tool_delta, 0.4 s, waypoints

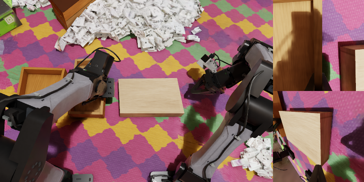R 265 623 316, -67 74 -7, 74 67 6, 0. L -74 670 327, 8 93 36, 100 -9 1, 10. Camera 716, 7 90 44, 100 -8 0

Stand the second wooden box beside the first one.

R500500500499500500500 L483471507510495504490
